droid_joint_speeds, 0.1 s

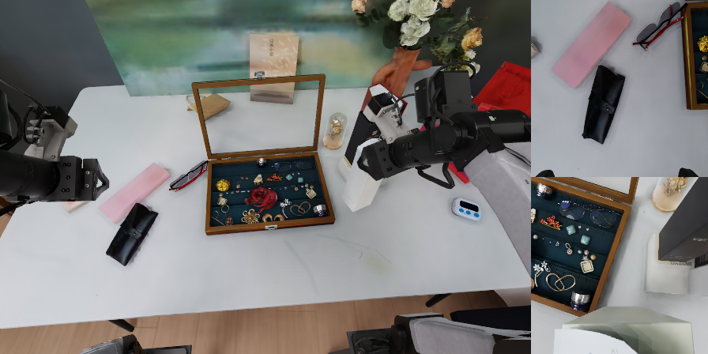R joints 0 77 82 -62 -10 -17, 333 -247 250, 53 19 -83, 34 -94 0, 56. L joints 12 76 98 -83 7 12, 280 319 302, 48 -2 -88, -3 -100 0, 76. Camera -13 0 696, 58 -3 -82, -7 -100 -2

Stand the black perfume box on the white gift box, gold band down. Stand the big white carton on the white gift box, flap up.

[-0.31, 0.24, 0.14, 0.11, -0.01, -0.07, 0.51, 0.00, 0.00, 0.00, 0.00, 0.00, 0.00, 0.17]
